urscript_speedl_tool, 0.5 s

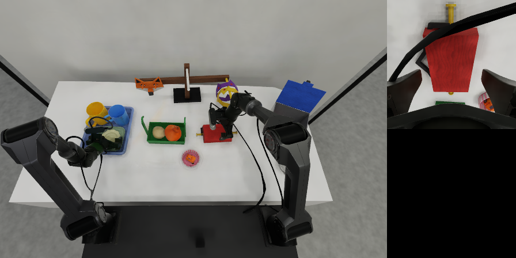R 144 793 411, -21 98 -1, 7 0 -100, 98. L -383 835 374, 6 71 70, -100 0 9, 91. Camera 859, 2 89 46, 100 -2 0

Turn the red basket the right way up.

speedl(in_tool([0.000, 0.000, 0.000, 0.00, 0.00, 0.00]), a=5) # right
rq_move(0) # right
speedl(in_tool([0.000, 0.000, -0.001, 0.01, 0.00, 0.00]), a=5) # left
rq_move(0) # left
